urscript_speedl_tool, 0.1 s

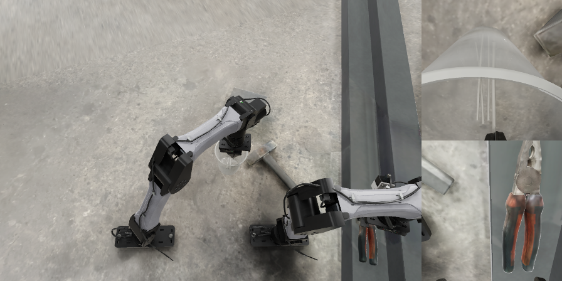R 472 758 138, 5 100 -2, 97 -5 -25, 64. L 89 818 380, 1 100 -9, 99 -2 -11, 2. Camera 952, 1 88 47, 100 -1 0

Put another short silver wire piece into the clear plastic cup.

speedl(in_tool([0.000, 0.000, 0.000, 0.00, 0.00, 0.00]), a=5) # right
rq_move(77) # right
speedl(in_tool([0.019, -0.004, 0.046, 0.00, -0.16, -0.01]), a=5) # left
rq_move(255) # left
